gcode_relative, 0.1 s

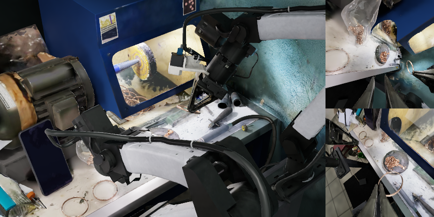R 222 -63 159, 17 58 -80, 77 -59 -26, 3. L 224 119 116, 53 -60 -60, 9 -67 74, 19. Camera -409 531 807, 62 -50 -60, -62 -78 0

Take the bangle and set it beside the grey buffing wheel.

T1 G91 G1 X1.2 Y9.7 Z6.7 A4.7 B2.6 C-2.3 S0.0
T2 G91 G1 X-2.2 Y-2.4 Z6.0 A-3.6 B1.1 C0.9 S19.4
